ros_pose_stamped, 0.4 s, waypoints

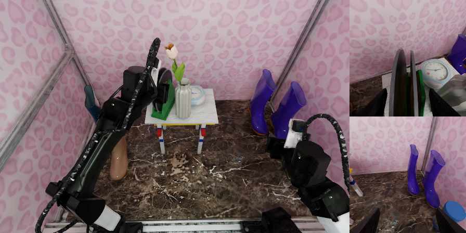R 238 -316 340, 94 -19 -29, -19 -98 4, 81. L 409 114 440, 87 -33 -38, -35 -94 0, 63. Camera -119 55 892, 64 1 -77, -1 -100 -2
right_pose: {position: {x: 0.2377, y: -0.3155, z: 0.3399}, orientation: {x: 0.800, y: -0.064, z: 0.592, w: 0.070}}
right_gripper: {position: 0.0810}
left_pose: {position: {x: 0.4086, y: 0.1136, z: 0.4403}, orientation: {x: 0.816, y: -0.150, z: 0.550, w: 0.099}}
left_gripper: {position: 0.0631}

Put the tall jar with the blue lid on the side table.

right_pose: {position: {x: 0.2489, y: -0.3858, z: 0.2607}, orientation: {x: 0.718, y: -0.271, z: 0.607, w: 0.205}}
right_gripper: {position: 0.0846}
left_pose: {position: {x: 0.3348, y: 0.1519, z: 0.4213}, orientation: {x: 0.840, y: -0.148, z: 0.516, w: 0.082}}
left_gripper: {position: 0.0641}
